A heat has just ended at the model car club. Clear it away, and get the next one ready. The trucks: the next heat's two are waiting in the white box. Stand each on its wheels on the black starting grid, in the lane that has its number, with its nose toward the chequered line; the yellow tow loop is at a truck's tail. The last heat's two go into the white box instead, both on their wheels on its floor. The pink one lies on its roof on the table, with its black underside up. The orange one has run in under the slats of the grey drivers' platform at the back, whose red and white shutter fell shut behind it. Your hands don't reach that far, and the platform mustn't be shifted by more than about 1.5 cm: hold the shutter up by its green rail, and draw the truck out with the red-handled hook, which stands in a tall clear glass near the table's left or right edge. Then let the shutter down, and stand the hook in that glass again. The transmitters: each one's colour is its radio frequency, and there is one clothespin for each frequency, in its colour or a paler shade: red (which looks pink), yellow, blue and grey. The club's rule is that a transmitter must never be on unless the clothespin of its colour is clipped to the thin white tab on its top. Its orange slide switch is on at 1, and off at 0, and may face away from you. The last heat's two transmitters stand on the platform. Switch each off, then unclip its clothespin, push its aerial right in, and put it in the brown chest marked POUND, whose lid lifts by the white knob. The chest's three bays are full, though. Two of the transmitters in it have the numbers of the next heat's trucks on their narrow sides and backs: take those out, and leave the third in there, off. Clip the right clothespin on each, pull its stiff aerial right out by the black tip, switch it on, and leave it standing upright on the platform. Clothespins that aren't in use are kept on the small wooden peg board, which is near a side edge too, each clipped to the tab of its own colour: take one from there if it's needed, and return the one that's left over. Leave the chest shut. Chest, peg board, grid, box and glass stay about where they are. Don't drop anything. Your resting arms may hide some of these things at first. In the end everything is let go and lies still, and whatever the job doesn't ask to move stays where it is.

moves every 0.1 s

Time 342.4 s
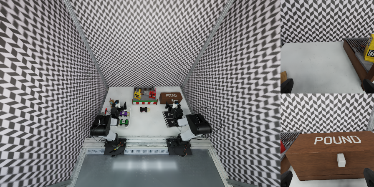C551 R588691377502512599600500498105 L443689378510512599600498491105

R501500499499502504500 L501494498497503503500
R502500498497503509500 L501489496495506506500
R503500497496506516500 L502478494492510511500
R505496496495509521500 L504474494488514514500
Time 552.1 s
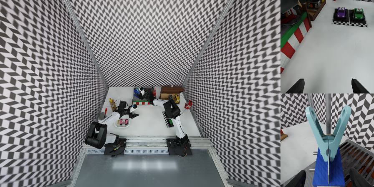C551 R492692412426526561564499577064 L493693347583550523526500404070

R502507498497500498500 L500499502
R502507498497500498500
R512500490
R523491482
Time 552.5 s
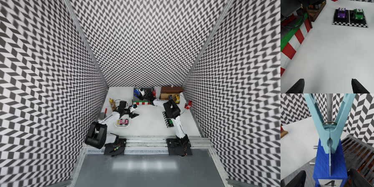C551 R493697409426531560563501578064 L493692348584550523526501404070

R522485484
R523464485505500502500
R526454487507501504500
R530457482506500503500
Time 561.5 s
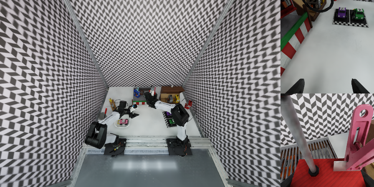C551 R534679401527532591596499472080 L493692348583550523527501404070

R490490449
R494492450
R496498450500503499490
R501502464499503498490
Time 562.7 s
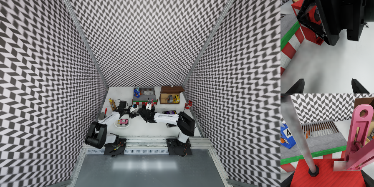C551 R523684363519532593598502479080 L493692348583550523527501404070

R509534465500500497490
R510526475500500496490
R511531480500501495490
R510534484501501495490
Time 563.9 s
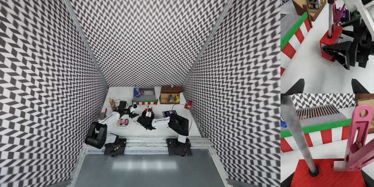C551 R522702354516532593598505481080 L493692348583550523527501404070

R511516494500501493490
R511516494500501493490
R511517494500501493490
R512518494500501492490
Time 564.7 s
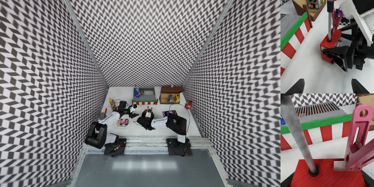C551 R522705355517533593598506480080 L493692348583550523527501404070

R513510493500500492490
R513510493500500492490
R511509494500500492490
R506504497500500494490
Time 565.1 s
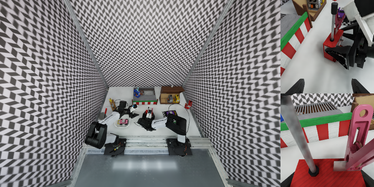C551 R524707353518531593598502480080 L493692348583550523527501404070

R503504499499500496490
R503503499499500497490
R502503499
R502503499
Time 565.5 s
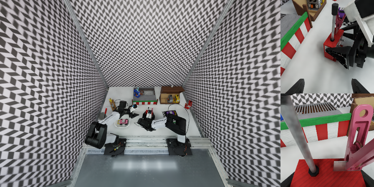C551 R525707353519530593598501480080 L493692348583550523527501404070

R501503499
R501503500
R501502500
R500502500
R500502500
R500502500
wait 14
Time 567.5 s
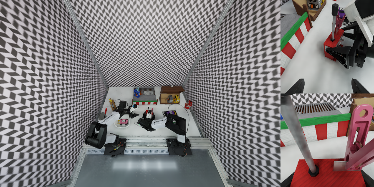C551 R525707353519530593598500480080 L493692348583550523527501404070

R500502500499500500527
R500502500499500500527
R500501500499499500524
R498496501
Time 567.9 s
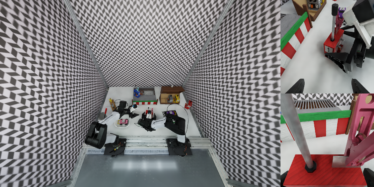C551 R526709352520532593598496480105 L493692348583550523527501404070

R497493501502500503500
R496492501502500504500
R497492501502500504500
R497492502502501503500
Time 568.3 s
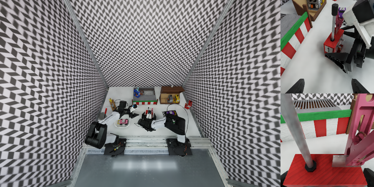C551 R525710352519532593598497481105 L493692348583550523527501404070

R497492498502501503500
R497492494
R497491491
R495490489
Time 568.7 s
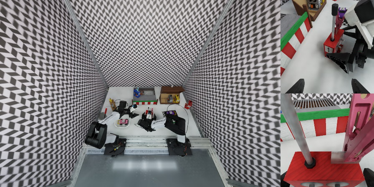C551 R525710351519533593598497481105 L493692348583550523527501404070

R495490488
R496489489
R498490489
R498489489
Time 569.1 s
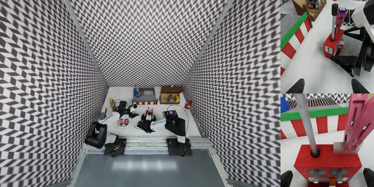C551 R524709348518534592598499481105 L493692348583550523527501404070

R498489487
R498489486
R497489476
R497489467502501498500
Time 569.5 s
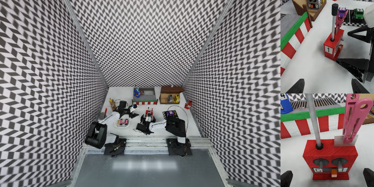C551 R521707342517534593598502481105 L493692348583550523527501404070

R505485460502497497500
R517486459501494495500
R523490473501495493500
R530482483501490496500
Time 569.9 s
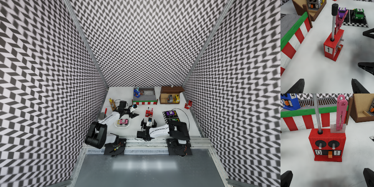C551 R523704331511534593599501488105 L493692348583550523527501404070

R533478488500485498500
R533480493498478497500
R518483498497474498500
R505490504496472498500
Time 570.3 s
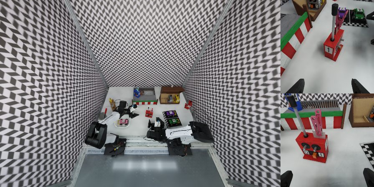C551 R537698329494537593600502506105 L493692348583550523527501404070

R500495508497471496500
R496496510497469496500
R494496510497467497500
R492496509497465498500
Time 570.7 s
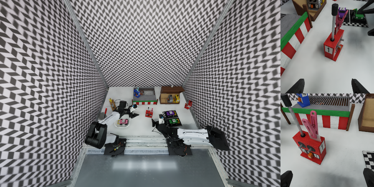C551 R543697334475541588596502527105 L493692348583550523527501404070

R491497507497463498500
R491500504497462497500
R491502501496460497500
R489504498496459497500
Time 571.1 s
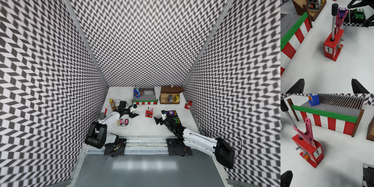C551 R548696341456544578588503548105 L493692348583550523527501404070

R489507496495457497500
R485509496494456499500 L508505504500507498500
R483505499495456501500 L516510508500513497500
R478507506497457504500 L524512511501519495500
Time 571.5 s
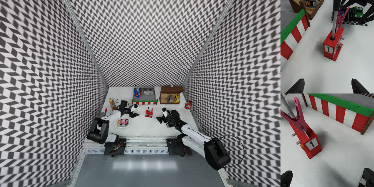C551 R551703345439555557571506570105 L495696350584551517522497402070

R476511510499457505500 L527509511503523493500
R474513513502463507500 L526503506505522492500
R475510515505469507500 L522501501504520493500
R477507513507476507500 L516500496503516494500
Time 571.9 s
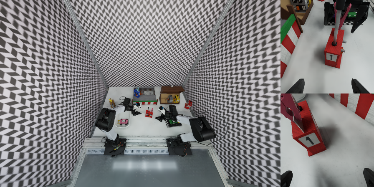C551 R547712350425558533548513587105 L501700355588547503504500400070

R481504513506481507500 L513500495501514495500
R484503511505485506500 L511501494500511496500
R488500508504489506500 L508500493499509496500
R491497503503492505500 L509501494499509496500
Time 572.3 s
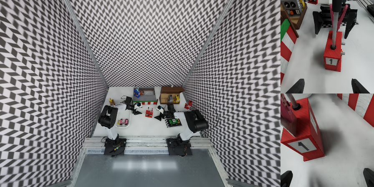C551 R544715354421555526538511592105 L504700356589545497496501400070

R493495500502494505500 L510502495499510496500
R494494500501495505500 L511503497499510496500
R494495501501495505500 L510503495498510496500
R494495501500496504500 L509502494498510496500
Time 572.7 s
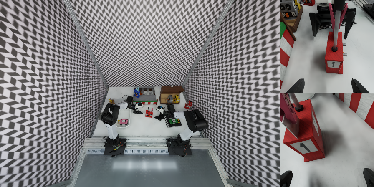C551 R543715354419554525535511593105 L506702357589544491489503401070

R495497500500497503500 L509502494498510496500
R497498499500498502500 L509502493498508497500
R498500498 L506501491497506497500
L504499490497505498500
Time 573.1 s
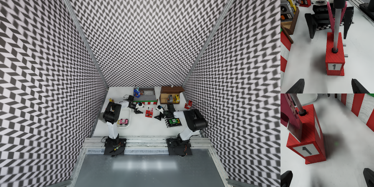C551 R542714354417552523533511594105 L508703358589543486483503401070

L503499492497504498500
L503499493497503498500
L503499493496503498500
L502499494497502498500
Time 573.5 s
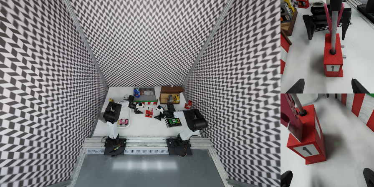C551 R542714354417551523533511594105 L508703357589542484481503402070

L501499496498501498500
L501499498
hold
hold
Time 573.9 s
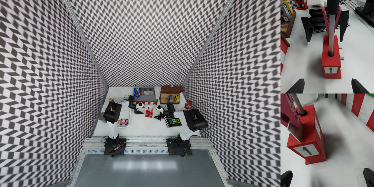C551 R542714354417551523533511594105 L509702356590540483480502402070

hold
L499502499
L499502499
L499502499
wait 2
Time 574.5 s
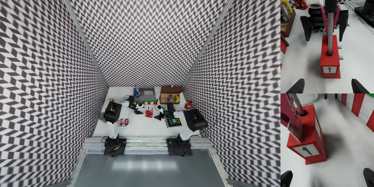C551 R542714354417551523533511594105 L509703356590540482480501402070

hold
hold
L503500500
L506501499
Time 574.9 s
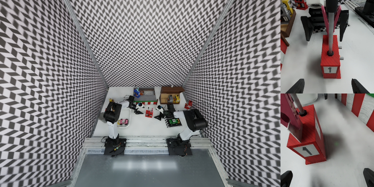C551 R542714354417551523533511594105 L509703356590540483480501402070

L511503497
L515504496
L517505497
L518505499
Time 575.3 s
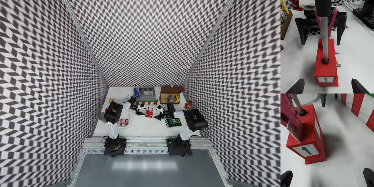C551 R542714354417552523533511594105 L514704353590539480479500402070

L518506501501498502500
L519507502502498503500
L513507504502497503500
L506507505501497503500
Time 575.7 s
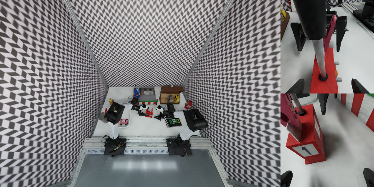C551 R542714354418552523533511594105 L519704351590539480478500402070

L500507507501497503500
L499506507501497503500
L499506507502497503500
L499506507502498502500
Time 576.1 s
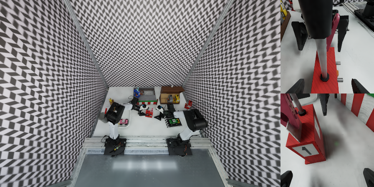C551 R542714354418552523533511594105 L519704352590540481479500402070

L499505505
L499504503
R496502500 L500501503501499501460
R492505501 L500499502501500500460
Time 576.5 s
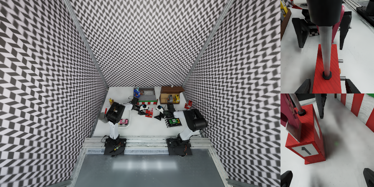C551 R542714354418552523533511594105 L519706352589541482480500402043

R488507502 L500499501501500500460
R485507502 L500498500500500500467
R485506503 L500498500500500500467
R485505505 L500498500500500500467
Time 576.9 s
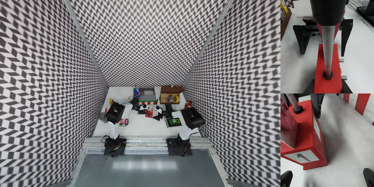C551 R538718354418552522532512594105 L519706353589541482480500402034

R487503506
R490501507
R493498510
R494496513
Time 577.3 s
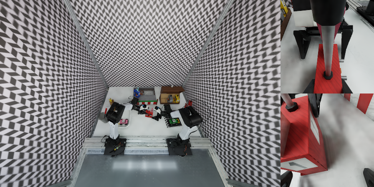C551 R536720355418553522533512594105 L519706353589541482480500402034

R495495517
R496495519
R497496514
R498497508
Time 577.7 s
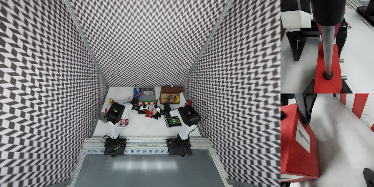C551 R535719359418552523533511594105 L519706353589541483481501402034

R494497505
R489497506
R486497507
R483496508
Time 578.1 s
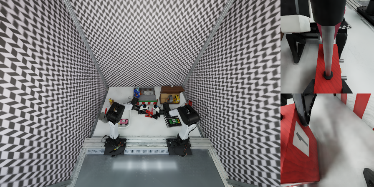C551 R533720359418553522533512594105 L519706353589542483481500402034

R487495508
R488495508502501502500
R488495508
R486494508
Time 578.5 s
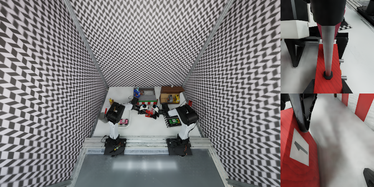C551 R531720359418552522533512594105 L519706353589542483481500402034

R486494508
R486494508
R486494508
R488494508
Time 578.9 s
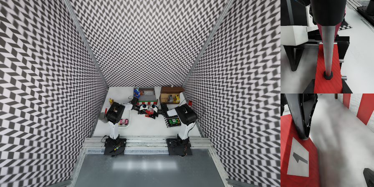C551 R528720360418552522533512594105 L519706353589542483481500402034

R491494507
R492494507
R492494507 L502499500
R492494506 L502499500
R492494506
R493494506 L502499499
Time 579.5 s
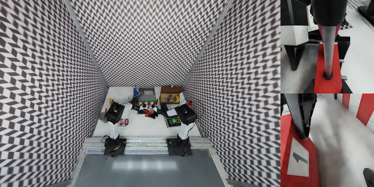C551 R528720360418552523533512593105 L518706353589542483482500402034

R493494505 L503499499
R494494505 L503499498
R494494505 L503499498
R494494505 L503499498
R494494505 L503499498
R494494505 L503499498
R494494504 L503499498
R494494504 L503499498
R494494504 L503499498
R494494504 L503499498
R494494504 L503499498
R501494501 L503499498
R507494497 L503499498
R519494491 L503499498
R531493484 L503499498
R540486478 L502499499500501499527
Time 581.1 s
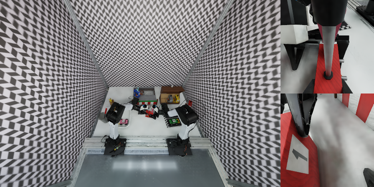C551 R532720358418552524534512593105 L520706352589542482480501402035

R544480478 L497500503500499499527
R531481482502497501500 L495501505499498499524
R524481471502492502472 L495501504
R522483461502489502472 L496502504
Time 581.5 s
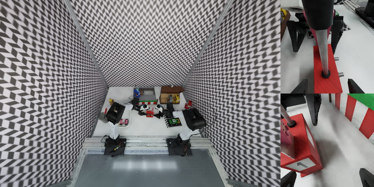C551 R541713357418550527535507593086 L520705352589541482479501402059

R523482456502489503484 L497503502
R526475451505487505466 L487489503500499504500
R526472443506484506467 L476475503501500507500
R519481450503487505482 L477464504503500515500
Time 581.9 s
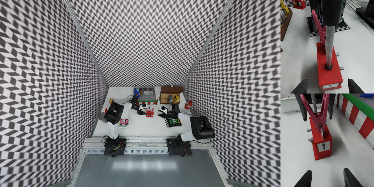C551 R550704349416547526529498596045 L516701354589543483481500402059

R508491460500489505500 L484458501506500521500
R499501468496492504500 L494466493505501527500
R499504475494494504500 L500478484502501531500
R499503479495496504500 L510488481500500533500
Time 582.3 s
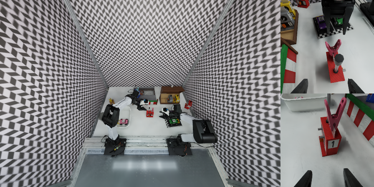C551 R551702344414546522523496597045 L518685356580559487480506402059

R500502482496497504500 L515494482500499532500
R500501485496498503500 L513499485500497527500
R500499491498499502500 L511508489498496524493
R500497497 L507517493496495521493
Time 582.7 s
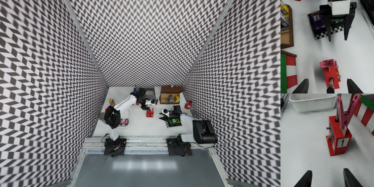C551 R551703340412544518520501598045 L526679352568573489478506403055

R501498499 L507517496497495519495
L507514495498496516500
L505510496499497513500
L504510497500498511500
